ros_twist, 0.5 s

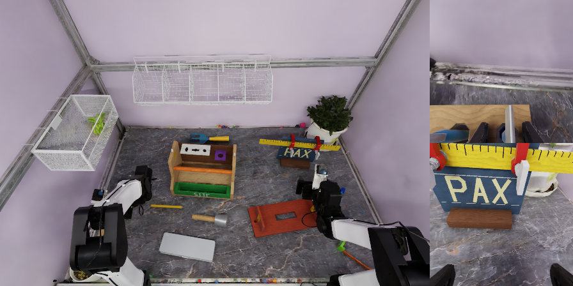R 390 -320 86, 91 -14 -39, -13 -99 6, 89. L 264 462 87, -7 81 -58, 100 9 -1, 30. Camera -60 60 872, 64 1 -77, 0 -100 -2

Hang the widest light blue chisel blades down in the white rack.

right_twist: {linear: {x: 0.000, y: 0.000, z: 0.000}, angular: {x: 0.00, y: 0.00, z: 0.00}}
right_gripper: {position: 0.089}
left_twist: {linear: {x: 0.000, y: -0.001, z: -0.001}, angular: {x: -0.01, y: 0.00, z: 0.00}}
left_gripper: {position: 0.000}
